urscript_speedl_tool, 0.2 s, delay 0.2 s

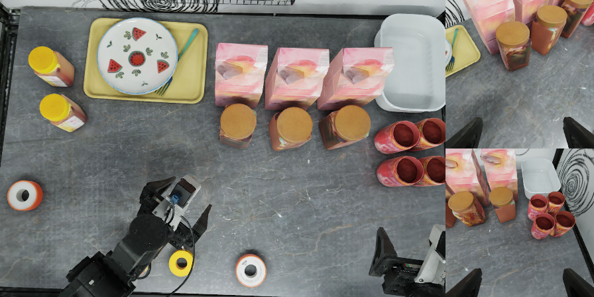R 328 619 -61, 9 62 78, 99 1 -12, 89. L -58 697 13, 48 63 61, 80 -2 -61, 86. Camera 865, 1 99 15, 100 -1 0

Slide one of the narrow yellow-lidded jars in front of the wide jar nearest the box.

speedl(in_tool([0.000, 0.000, 0.000, 0.00, 0.00, 0.00]), a=5) # right
rq_move(0) # right
speedl(in_tool([-0.096, 0.006, -0.115, -0.37, 0.05, 0.26]), a=5) # left
rq_move(13) # left
